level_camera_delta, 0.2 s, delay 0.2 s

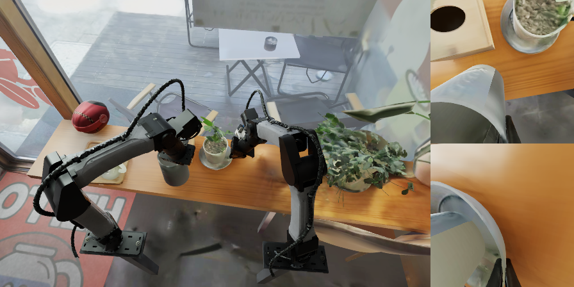R 80 866 533, -47 88 2, 88 47 -6, 5. L -101 713 426, 12 96 25, 95 -4 -30, 8. Camera 888, 1 82 57, 100 -1 0

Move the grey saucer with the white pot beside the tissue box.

R500500501500500500495 L506529496497504501492
